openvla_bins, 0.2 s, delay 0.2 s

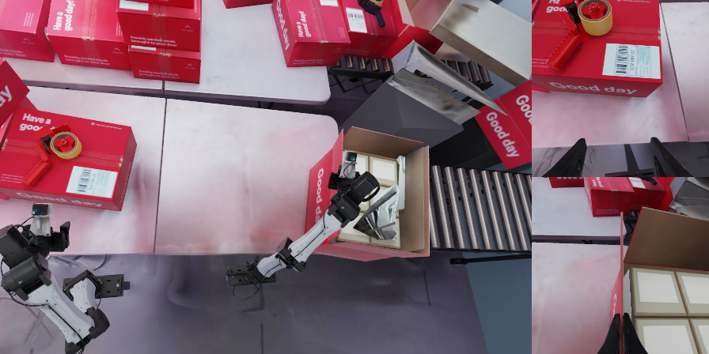R 271 -31 1141, 5 -58 81, 99 11 1, 5. L -637 145 964, -18 -41 89, 97 8 23, 62. Camera 1415, 24 -31 -92

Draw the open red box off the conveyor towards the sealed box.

127 128 128 128 128 127 0 128 128 128 128 128 128 166
